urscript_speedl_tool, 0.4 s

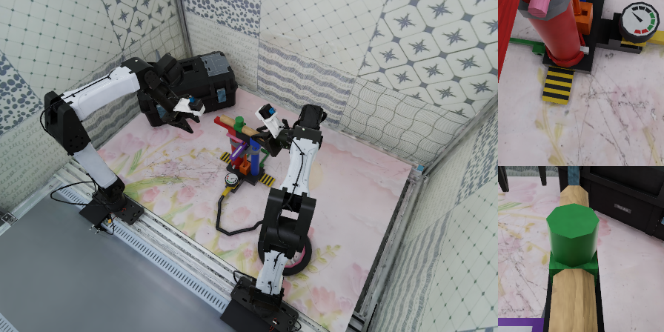R 26 714 583, -76 41 50, 55 0 83, 24. L -189 745 650, 56 81 -17, -39 8 -92, 43. Camera 964, 0 84 55, 100 0 0

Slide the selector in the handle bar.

speedl(in_tool([0.000, 0.000, 0.000, -0.01, 0.00, 0.00]), a=5) # right
rq_move(255) # right
speedl(in_tool([-0.007, -0.076, 0.013, -0.11, 0.21, 0.01]), a=5) # left
rq_move(132) # left
